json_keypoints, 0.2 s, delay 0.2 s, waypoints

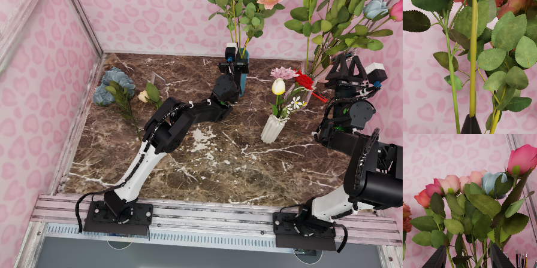R 427 -372 334, 89 -3 45, 10 -97 -24, 47. L 540 -51 263, 93 -6 37, -13 -98 17, 0. Camera -122 28 871, 46 3 -89, 6 -100 0
{"right": {"points": [320.3, -368.6, 279.5, 424.0, -339.6, 342.2, 430.3, -403.9, 326.0]}, "left": {"points": [428.3, -43.6, 219.3, 538.4, -60.8, 264.9, 541.1, -41.3, 261.5]}}

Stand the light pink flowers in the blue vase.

{"right": {"points": [320.8, -368.5, 277.7, 423.7, -339.9, 341.6, 430.2, -403.9, 325.6]}, "left": {"points": [430.9, -39.0, 196.2, 539.0, -60.0, 244.9, 542.5, -40.7, 241.4]}}
